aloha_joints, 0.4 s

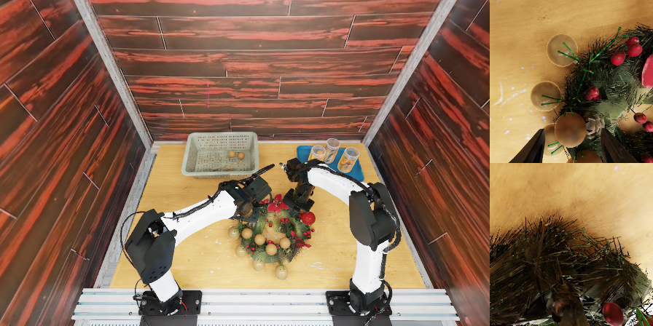R joints 25 113 85 -67 -12 62, 296 -126 67, -18 15 -97, -61 -79 -1, 0. L joints -49 97 75 -53 -13 -36, 269 62 121, 34 -3 -94, -18 -98 -3, 56. Camera -126 55 892, 64 1 -77, 0 -100 -1
[-0.851, 1.689, 1.306, -0.926, -0.234, -0.628, 0.60, 0.442, 1.967, 1.481, -1.175, -0.215, 1.088, 0.00]

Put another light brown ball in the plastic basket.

[-0.854, 1.675, 1.214, -0.852, -0.215, -0.654, 0.60, 0.445, 2.018, 1.433, -1.098, -0.189, 1.086, 0.01]
